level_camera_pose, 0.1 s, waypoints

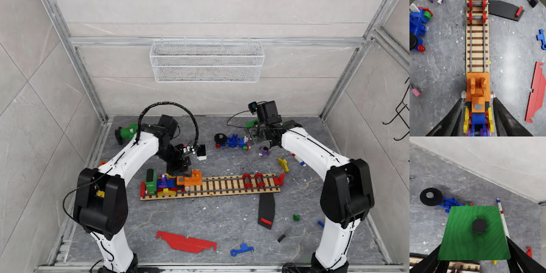R 226 708 618, 1 74 67, 92 -28 29, 76. L -55 736 454, 50 86 3, 6 0 -100, 46. Camera 888, 1 77 64, 100 -1 0
R556677405501574567592472529076 L486684364550586503506500400046

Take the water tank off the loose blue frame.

R566671394503585553577464552065 L486684364550586502505500400046
